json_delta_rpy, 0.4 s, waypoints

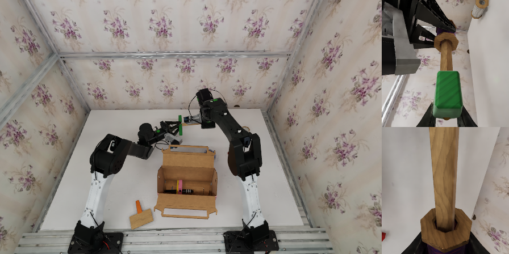R 519 -152 143, 46 -3 -89, 89 8 46, 42. L 512 -10 127, 51 -86 6, -4 -9 -100, 26. Camera -141 -57 885, 65 -1 -76, -1 -100 1

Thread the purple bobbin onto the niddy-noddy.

{"right": {"position": {"x": 0.8, "y": 0.2, "z": 1.1}, "rotation": {"roll": 0.0, "pitch": -0.1, "yaw": 0.5}, "grip": 0.70}, "left": {"position": {"x": -0.3, "y": 0.5, "z": -0.9}, "rotation": {"roll": 0.1, "pitch": 0.2, "yaw": -0.1}, "grip": 0.00}}
